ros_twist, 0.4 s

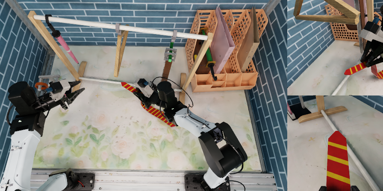R 398 19 141, 46 80 -38, 86 -51 -2, 24. L 345 230 304, 58 -80 -16, -81 -54 -25, 30. Camera 53 -17 922, 38 0 -92, 1 -100 0

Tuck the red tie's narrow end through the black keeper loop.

right_twist: {linear: {x: -0.003, y: -0.071, z: 0.175}, angular: {x: 0.15, y: -0.11, z: -0.36}}
right_gripper: {position: 0.000}
left_twist: {linear: {x: 0.087, y: -0.068, z: 0.033}, angular: {x: -0.84, y: 0.99, z: 0.14}}
left_gripper: {position: 0.030}
